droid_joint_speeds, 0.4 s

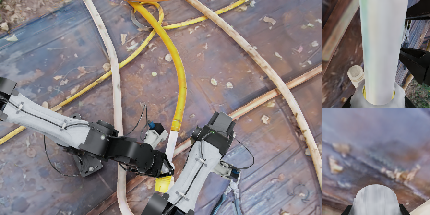R joints 30 113 80 -63 1 80, 292 -28 50, -8 -7 -99, -75 -65 10, 47. L joints -45 55 23 -12 1 -95, 196 -5 93, 49 -51 -70, 55 -44 71, 47. Camera 150 -75 1003, 13 25 -96, 89 -45 0

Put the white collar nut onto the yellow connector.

[-0.06, -0.21, -0.07, 0.01, 0.17, -0.65, 0.98, 0.06, 0.05, 0.03, 0.02, 0.05, 0.03, 1.00]
